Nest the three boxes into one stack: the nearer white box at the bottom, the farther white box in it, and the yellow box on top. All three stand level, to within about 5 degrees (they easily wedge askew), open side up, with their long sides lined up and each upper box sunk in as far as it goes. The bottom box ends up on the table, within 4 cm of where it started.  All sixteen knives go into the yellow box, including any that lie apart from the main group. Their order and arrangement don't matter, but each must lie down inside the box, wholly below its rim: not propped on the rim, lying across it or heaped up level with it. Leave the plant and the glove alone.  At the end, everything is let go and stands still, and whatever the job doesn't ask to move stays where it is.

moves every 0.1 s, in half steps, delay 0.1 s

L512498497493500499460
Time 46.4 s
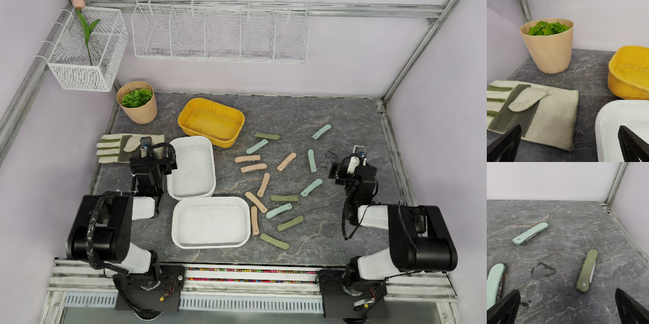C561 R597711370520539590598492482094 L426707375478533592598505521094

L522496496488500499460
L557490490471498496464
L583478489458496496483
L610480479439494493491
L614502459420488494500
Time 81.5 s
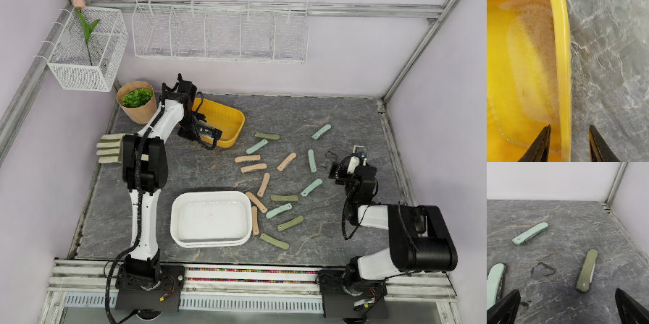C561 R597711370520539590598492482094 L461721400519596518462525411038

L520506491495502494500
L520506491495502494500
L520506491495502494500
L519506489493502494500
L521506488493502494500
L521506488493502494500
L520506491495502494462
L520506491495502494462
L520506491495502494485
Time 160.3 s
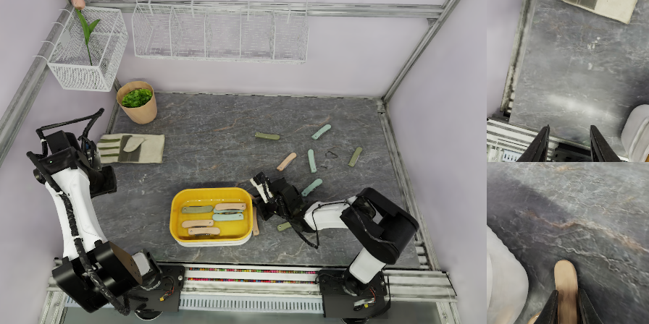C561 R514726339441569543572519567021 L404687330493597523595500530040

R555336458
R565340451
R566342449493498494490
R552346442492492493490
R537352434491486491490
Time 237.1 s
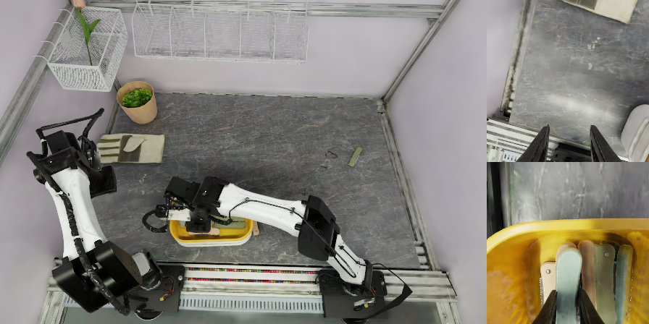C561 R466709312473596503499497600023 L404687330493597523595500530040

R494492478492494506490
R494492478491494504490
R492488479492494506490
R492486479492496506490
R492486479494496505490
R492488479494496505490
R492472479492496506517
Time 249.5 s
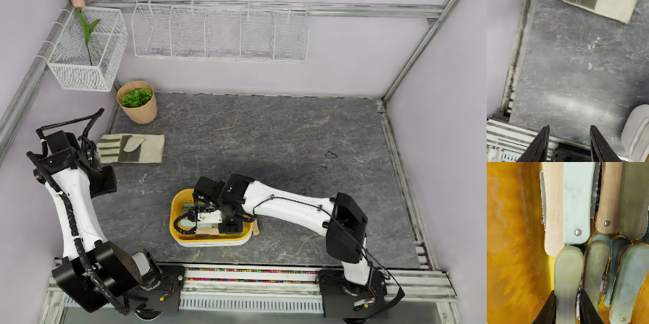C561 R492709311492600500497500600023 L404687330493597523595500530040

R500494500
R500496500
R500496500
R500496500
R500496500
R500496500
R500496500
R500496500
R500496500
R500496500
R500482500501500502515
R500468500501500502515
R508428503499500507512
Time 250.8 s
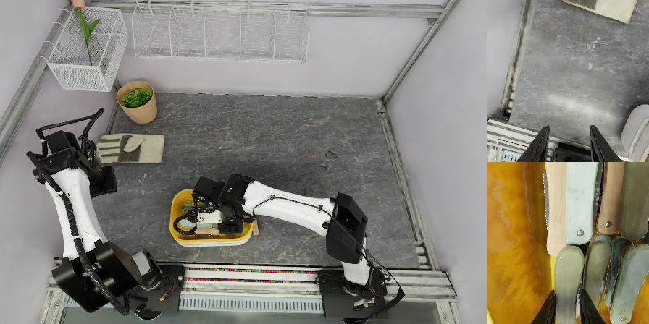C561 R492707311492600500497500600036 L404687330493597523595500530040

R519396507499500512500
R567394519498498538500
R613400533497498563500
R644444547495498587500
R621476555498496603500
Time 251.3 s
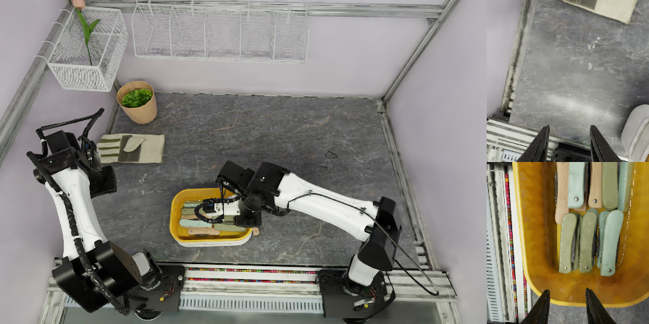C561 R510691313469595496500504600036 L404687330493597523595500530040

R561542549501488610500
R517588541505482613500
R478608533510480599500
R457598531516482590500
R439564535525484570500
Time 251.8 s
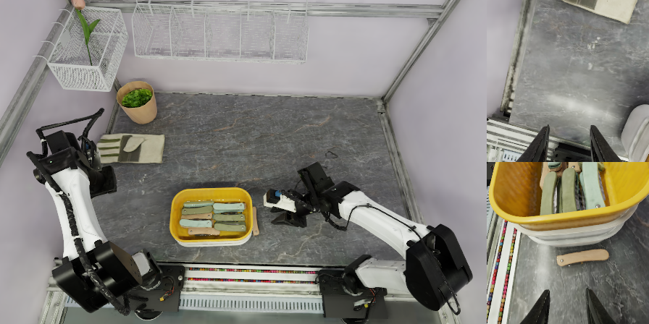C561 R524714317426566491500514599036 L404687330493597523595500530040

R442548536528490553500
R455520535525494539500
R466506527520498528500
R479492517514500520500
R489494505508500512500
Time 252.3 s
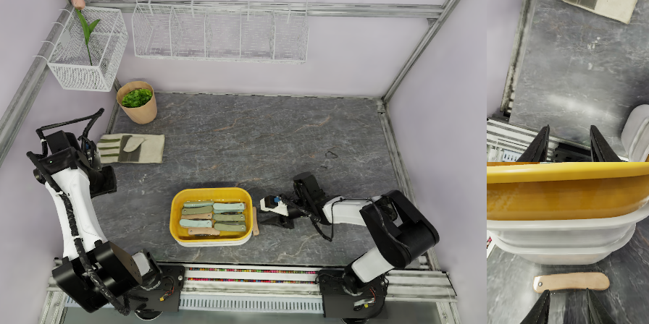C561 R516723322414551494494502600036 L404687330493597523595500530040

R496498497502500508500
R499504494
R500506491
R502508490
R503510488
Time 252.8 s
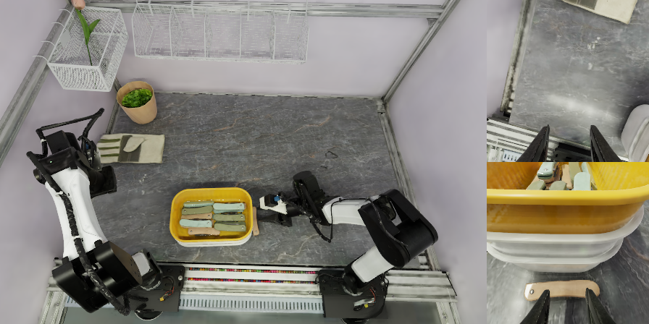C561 R515721323413549496494499600036 L404687330493597523595500530040

R503510488
R503510488
R503510488
R503510488
R505510487
R504510489
R502504495
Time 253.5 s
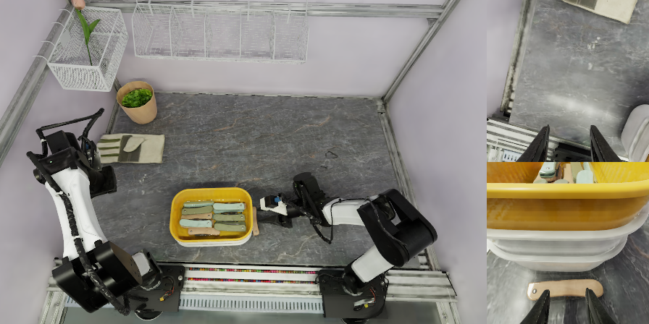C561 R516722322413548494494501600036 L404687330493597523595500530040

hold
hold
R497506499
R493510499
R486516498500498500500
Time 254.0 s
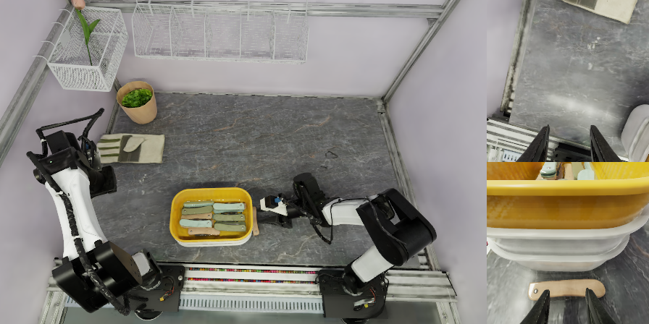C561 R515723322412548494494501600036 L404687330493597523595500530040

R480520496
R479522499500498500500
R478522506
R487524510
R494522516507502501500
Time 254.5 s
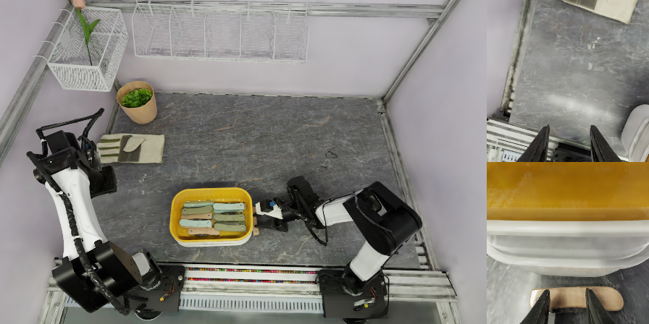C561 R512728319413548489491505599036 L404687330493597523595500530040

R504518518507504501500
R512518516506504499500
R518518514504504498500
R519520511503504496500
R518520509502506495500
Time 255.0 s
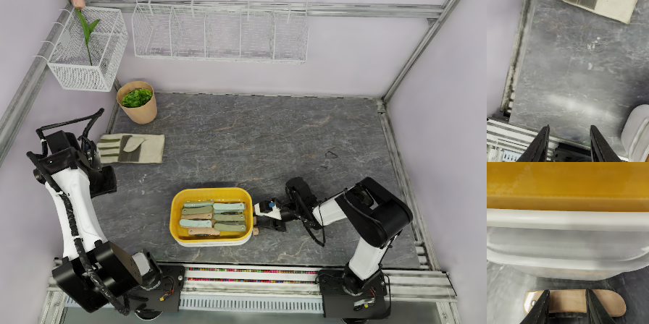C561 R511729320411545490489501599036 L404687330493597523595500530040

R517518507501506493500
R516518506498506492500
R516518506498506492500
R516518506498506492500
R516518506498506492500
R516518506498506492500
R516518506498506492500
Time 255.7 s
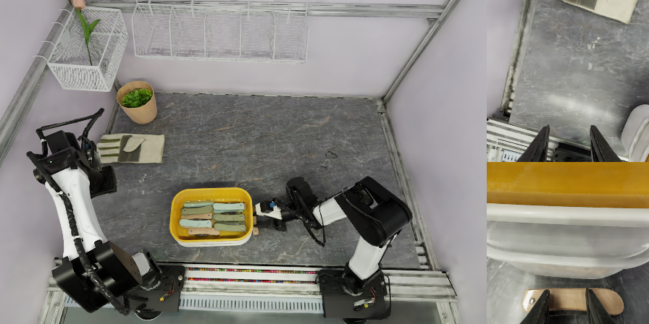C561 R512729320411545490489500599036 L404687330493597523595500530040

R513518505498506492500
R512518503497506493500
R509518500497504493500
R509518500497504493500
R509518500497504493500
R509518500497504493500
R509518500497504493500
R509516500497504493500
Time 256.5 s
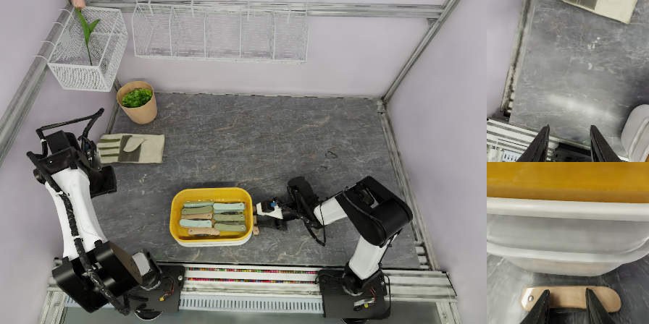C561 R512729321411545490489499599036 L404687330493597523595500530040

R507514501497504493500
R507514501497504493500
R507514501497504493500
R507514501497504493500
R507514501497504493500
R507514501497504493500
R506514499497504493500
R506514499497504493500
R506514499497504493500
R507514501497504493500
R509514500497504493500
R513514500497504495500
R521514501497504493500
R528514502495504494500
R527514501497504493500
R523516498497504493500
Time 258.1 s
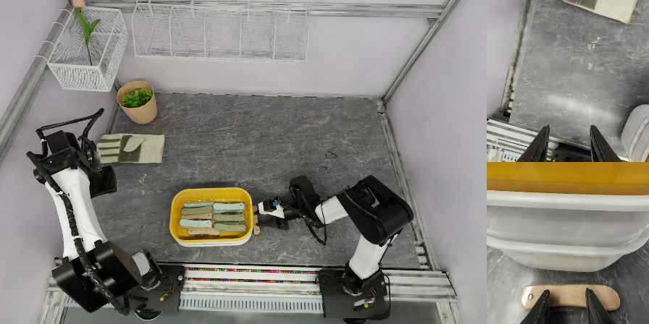C561 R514729322411544491489499599036 L404687330493597523595500530040

R518516496497504493500
R513514494497502493500
R501498493
R498494492
R498496492
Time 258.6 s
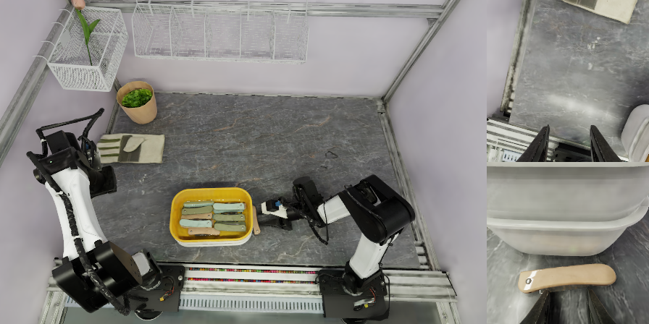C561 R517731322412548493492500600036 L404687330493597523595500530040

R498496492
R498496492
R497494493
R498496492
R497496493
R498496492
R498496492
R497496493
R501482493498506501540
R503468492497516499540
R504462489498538496538
R500456496500560496518
